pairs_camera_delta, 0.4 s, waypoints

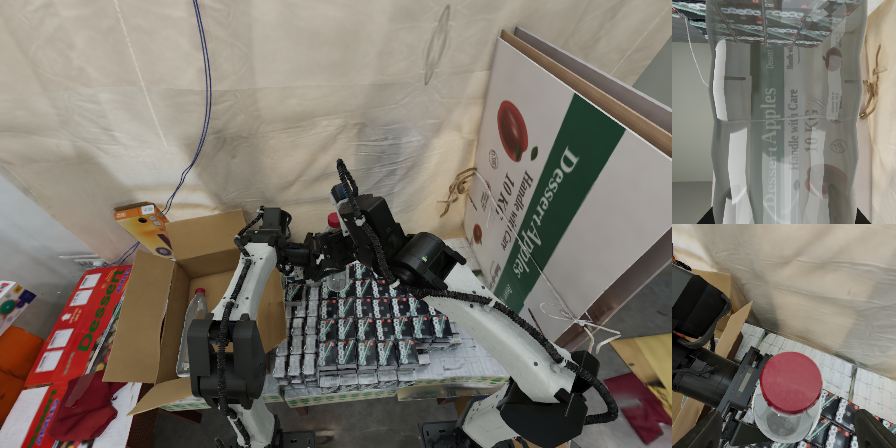R 10 17 611, -37 -20 91, 89 -37 28, 83. L 8 89 724, 94 14 32, -13 -73 67, 55. Camera 916, -2 -66 -75

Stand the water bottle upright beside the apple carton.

R: position x=-12 y=-19 z=+9 rotation rx=+1.1 ry=-1.7 rz=+0.0 grip=-1 | L: position x=+0 y=+0 z=+2 rotation rx=-0.1 ry=-0.2 rz=+0.3 grip=-40
